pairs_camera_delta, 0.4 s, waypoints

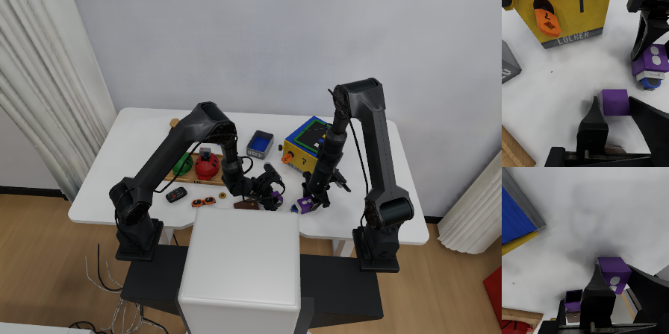R 201 121 1182, -15 71 69, 36 69 -63, 42. L 80 107 1197, 57 28 77, 48 65 -59, 52. Camera 983, 0 -67 -74

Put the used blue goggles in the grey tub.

R: position x=+2 y=+2 z=+2 rotation rx=+0.4 ry=+1.0 rz=-0.3 grip=-42 | L: position x=+5 y=-17 z=-33 rotation rx=+0.9 ry=+1.6 rz=+0.1 grip=-11
